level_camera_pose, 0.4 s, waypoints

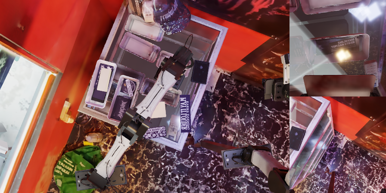R 438 1015 150, -6 87 49, 99 -1 14, 92. L 99 1320 196, -1 100 -2, 89 0 -46, 65. Camera 1333, 0 100 9, 100 0 0
R609754288494587549599499514092 L525830299499600498589500454065

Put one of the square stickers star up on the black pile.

R608754287492586550599500517092 L525828298501600497590498457064
